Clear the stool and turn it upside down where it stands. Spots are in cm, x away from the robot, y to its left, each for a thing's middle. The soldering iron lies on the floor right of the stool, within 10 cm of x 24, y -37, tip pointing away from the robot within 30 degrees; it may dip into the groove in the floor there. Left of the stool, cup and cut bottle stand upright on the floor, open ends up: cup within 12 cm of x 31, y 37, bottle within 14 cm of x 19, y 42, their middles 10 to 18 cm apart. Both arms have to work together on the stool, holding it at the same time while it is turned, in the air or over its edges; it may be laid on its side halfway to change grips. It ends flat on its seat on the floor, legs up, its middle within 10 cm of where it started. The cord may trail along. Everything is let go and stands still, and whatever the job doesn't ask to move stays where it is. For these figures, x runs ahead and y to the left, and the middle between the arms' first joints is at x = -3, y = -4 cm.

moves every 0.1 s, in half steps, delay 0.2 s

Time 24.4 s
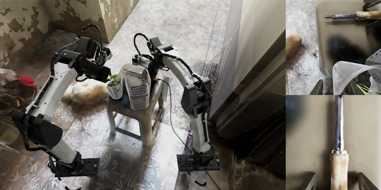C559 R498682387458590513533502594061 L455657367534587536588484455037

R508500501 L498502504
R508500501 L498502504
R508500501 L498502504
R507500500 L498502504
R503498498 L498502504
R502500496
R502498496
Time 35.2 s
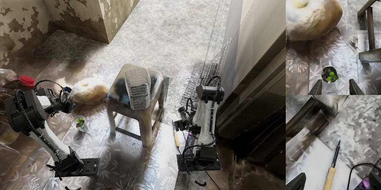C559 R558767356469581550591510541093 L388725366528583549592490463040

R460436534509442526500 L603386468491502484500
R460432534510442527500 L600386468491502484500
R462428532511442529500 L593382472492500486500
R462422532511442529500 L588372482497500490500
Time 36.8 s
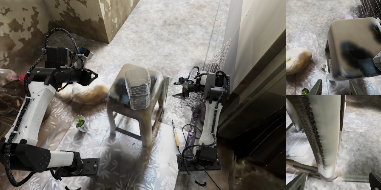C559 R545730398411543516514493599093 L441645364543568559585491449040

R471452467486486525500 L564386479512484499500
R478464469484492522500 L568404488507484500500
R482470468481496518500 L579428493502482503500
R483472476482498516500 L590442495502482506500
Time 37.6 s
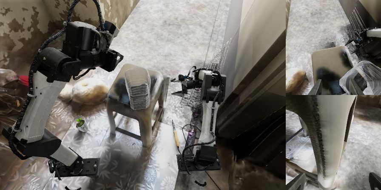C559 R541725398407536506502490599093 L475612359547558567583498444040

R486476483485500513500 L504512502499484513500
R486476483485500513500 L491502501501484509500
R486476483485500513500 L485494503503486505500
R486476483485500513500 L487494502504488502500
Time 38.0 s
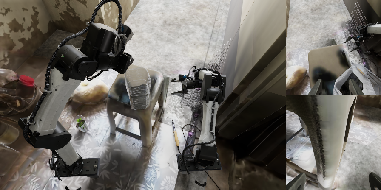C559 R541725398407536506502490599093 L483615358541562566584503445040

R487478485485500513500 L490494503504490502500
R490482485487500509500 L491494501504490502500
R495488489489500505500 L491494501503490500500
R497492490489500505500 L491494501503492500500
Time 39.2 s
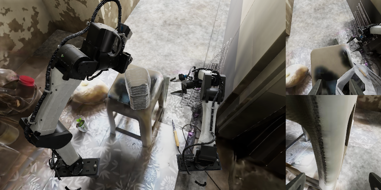C559 R540723397405531505502492600093 L482614359539562568585504448040

R498498494 L494496499
L494496499
L496496501
L496496501
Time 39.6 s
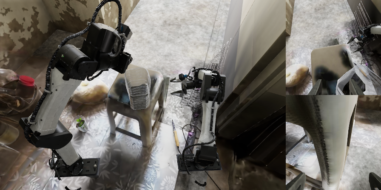C559 R539722396405531504503496600093 L482615359538562568586504448040

L494496499
L496496501
L494496499
L494494499
L494496499
L511488485502512499500
L527480469503528498500
L541476454505542497500
L551476444505552497500
L558478436505556497500
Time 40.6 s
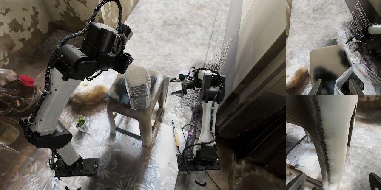C559 R539722395405531503502496600093 L483614357542562566583503444040

L558476434507558495500
L559478431508560497500
L557486432508562497500
L557494435508562497500
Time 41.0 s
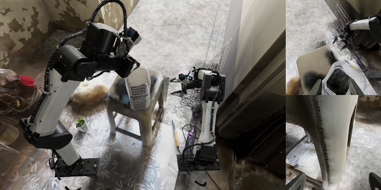C559 R539722396405531504502496600093 L491613350558561554567501426040

L557506439506562498500
L545546453499550508500
L534580466493538517500
L522590479491524521500
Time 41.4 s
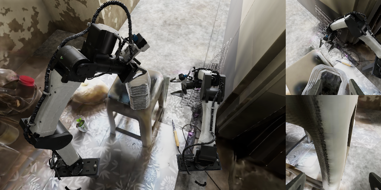C559 R539722396405531504502496600093 L498613342571560537545501411040

L514570485496516518500
L509542489500512510500
L507534490501510509500
L505514494505508504500
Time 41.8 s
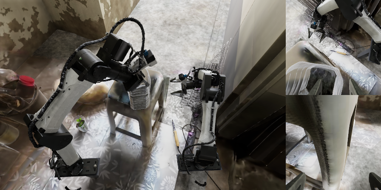C559 R539722396405531504502496600093 L500629339565572523536497407040

L505498494507508500500
L505492494508506497500
L504490495506506498500
L504490495506504498500
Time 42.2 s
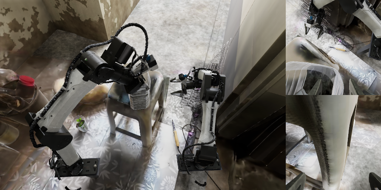C559 R539722396405531504502496600093 L500633339563575520534497406040

L503490493506504498500
L503490493506504498500
L503490493506504498500
L503490493506504498500
L503490493506504498500
L501490494506504498500
L500490497505502497500
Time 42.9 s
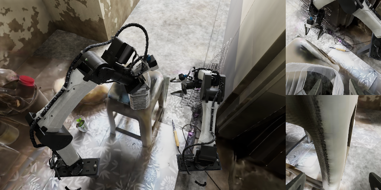C559 R539722396405531504502496600093 L501633339563575520533497406040

L499490498
L499488498
L499488498
L498488497
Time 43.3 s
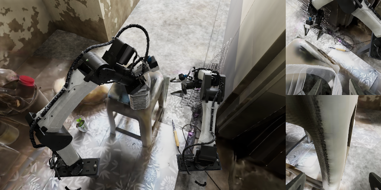C559 R539722396405531504502496600093 L501634339563575520532498405040

L497488500
L499488498
L498488497
L497488500
L499488498
L498488497
L496488498
L497488500
L499488498
L498488497503500498460
L498488497503500498460
L496488498503500498482
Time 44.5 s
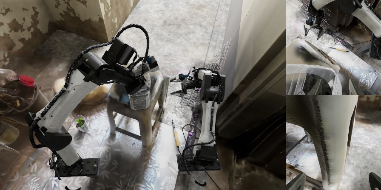C559 R539722396405531503502496600093 L501634339563575520532498405029

L499490498503502498488
L499490498503502498488
L499490498503502498488
L499490498
L499490498
L499490498
L499490498
L499490498
L499490498
L499490498
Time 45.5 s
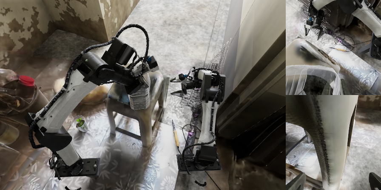C559 R539722396405531503502496600093 L501633339563575520532499405013

L499490498
L500490500
L500490500
L500490500
L500490500
L500490500
L500490500
L500490500
L500490500
L500490500
L500490500
L500490500
L501492502
L501492502
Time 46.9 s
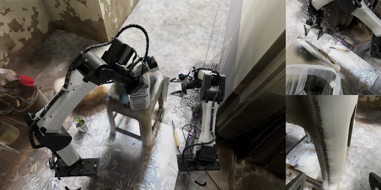C559 R539722396405531503502496600093 L501633338563575520531499405012

L501492502
L501492502
L501492502
L501492502
L503430508516500484490
L503368515531502471490
L464362508532496472490
L430388501528492477490
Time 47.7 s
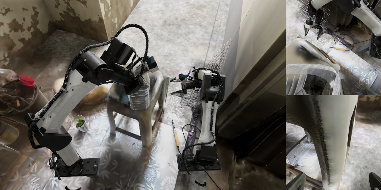C559 R539722396405531503502496600093 L500630337564574521531500405012

L391442492515482490490
L367464479508476497490
L358472474509472496490
L362474476511470495490
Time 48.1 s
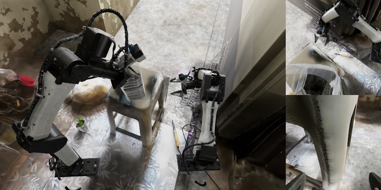C559 R539722396405531503502496600093 L489616336569566530536505407012

L363490495514470495490
L368504511515470497490
L376526530514474500490
L383538539514478502490
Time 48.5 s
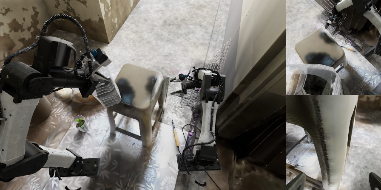C559 R539722396405531503502496600093 L463615330561567543553506416012

L391550546515486504490
L396558550517492503490
L404564552520496503490
L411566554522500504490
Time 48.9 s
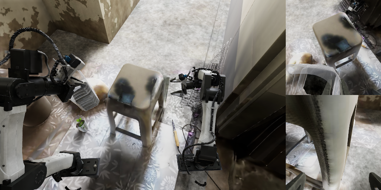C559 R539722396405531503502496600093 L439625333549570553570505429012

L415566553527504503490
L414570552528504505490
L414576545528502505490
L414582537526502506490
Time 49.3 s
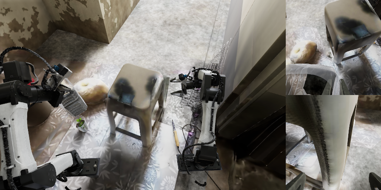C559 R539722396405531503502496600093 L421642337542572555577504436012

L416586523526502506490
L416588516526502506490
L420594505523500505490
L421596500522500504490
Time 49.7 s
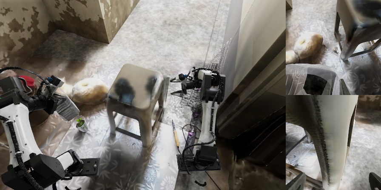C559 R539722396405531503502496600093 L406660337537573558581506442012

L424604493521500502490
L425610488520498500490
L428614482518496502490
L433614479517496500490
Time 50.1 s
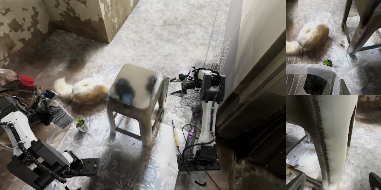C559 R539722396405531503502496600093 L393679333531573561585508448012

L437616484519494499490
L439618487520492500490
L448622500522490499490
L453624509522488499490
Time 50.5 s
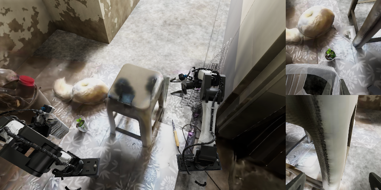C559 R539722396405531503502496600093 L381700326526574562589508455012

L462624530523488501490
L467622543524488503490
L475612555524488500490
L479604560524488500490
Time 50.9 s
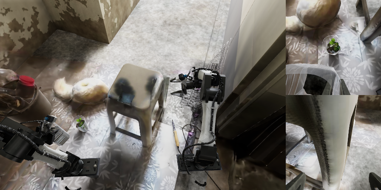C559 R539722396405531503502496600093 L375723324521574564592508461012

L489584557524492500490
L498568548522492499490
L504548534519494496490
L509538526517496496490
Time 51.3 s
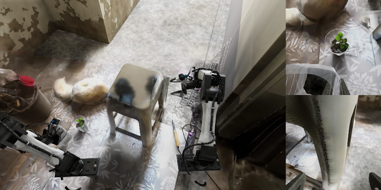C559 R539722396405531503502496600093 L371742329516573567593510466012

L515526511510496490490
L523520501505496487490
L530518493498496484490
L535522487493496480490
